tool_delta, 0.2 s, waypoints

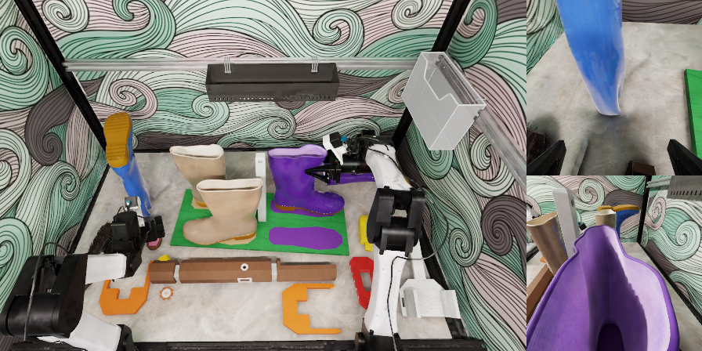R 126 663 597, -99 12 11, 11 -2 99, 56. L -397 824 505, -20 52 83, 98 5 21, 94. Camera 888, -1 77 64, 100 1 0

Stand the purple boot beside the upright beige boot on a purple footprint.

R498499500500498501460 L500500500
